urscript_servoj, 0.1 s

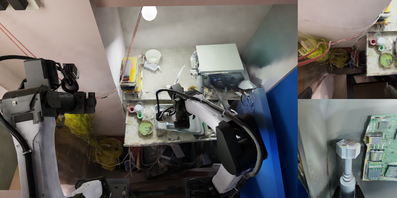R joints 23 105 68 -55 1 -64, 290 -111 -3, -2 -1 -100, 100 -5 -2, 16. L joints 12 76 98 -85 7 11, 272 265 273, 47 -3 -88, -2 -100 2, 92. Camera 6 26 784, 48 1 -88, -1 -100 -2
servoj([0.3990, 1.8383, 1.1883, -0.9521, 0.0114, -1.1169]) # right
rq_move(210) # right
servoj([0.2017, 1.3328, 1.7119, -1.4810, 0.1278, 0.1896]) # left
rq_move(0) # left

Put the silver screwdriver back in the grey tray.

rq_move(244) # right
